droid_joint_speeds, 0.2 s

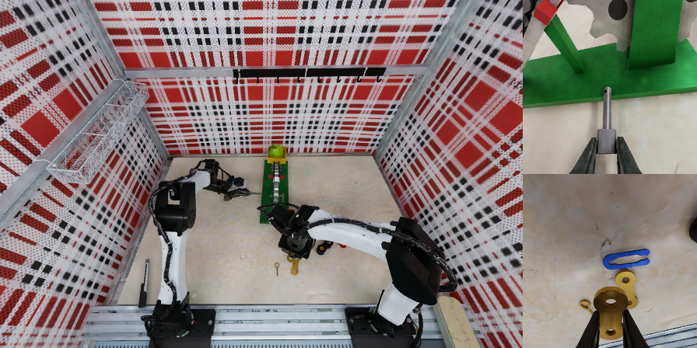R joints 52 104 70 -57 0 76, 200 -54 65, 0 1 -100, -42 -91 -1, 19. L joints -3 138 100 -37 60 90, 474 128 47, 6 -87 -48, -97 7 -25, 18. Camera -50 52 806, 64 0 -77, -1 -100 -1

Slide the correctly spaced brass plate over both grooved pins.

[-0.40, -0.21, -0.27, 0.08, 0.00, -0.04, 0.96, 0.00, 0.00, 0.00, 0.00, 0.00, 0.00, 0.97]
